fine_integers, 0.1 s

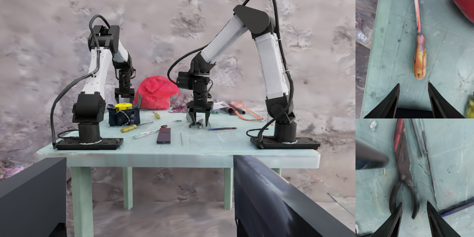R 236 -69 20, 19 -7 -98, -31 -95 0, 44. L 493 317 55, 27 12 -95, 27 -96 -4, 52. Camera -657 30 236, 98 0 -21, 0 -100 0
23562,-6872,2008,30521,-4817,3093,4372,49255,31650,5548,-29969,-4089,-4468,5224

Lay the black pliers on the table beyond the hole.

23441,-7281,1604,30446,-4823,3018,4274,50113,31538,8451,-29953,-4167,-5507,5344
